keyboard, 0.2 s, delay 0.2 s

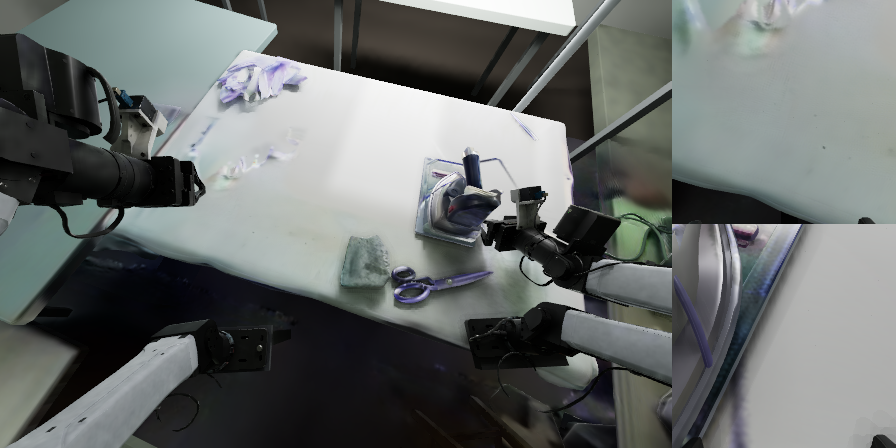R 418 547 245, -11 67 74, 99 3 13, 78. L -261 347 209, -2 91 41, 100 0 5, 70. Camera 562, 2 92 39, 100 -2 0

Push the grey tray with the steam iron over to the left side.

R> a3 r2 w4 q1 z2 L> x1
